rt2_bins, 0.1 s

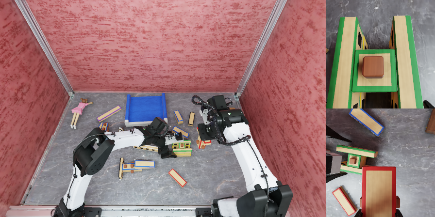R 283 -246 214, 32 13 -94, 19 -98 -7, 31. L 310 -123 34, 0 -71 -70, -100 0 1, 88. Camera -126 -62 893, 64 0 -77, 0 -100 0

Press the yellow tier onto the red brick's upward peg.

0 128 128 128 128 128 128 255 127 129 127 128 129 126 17
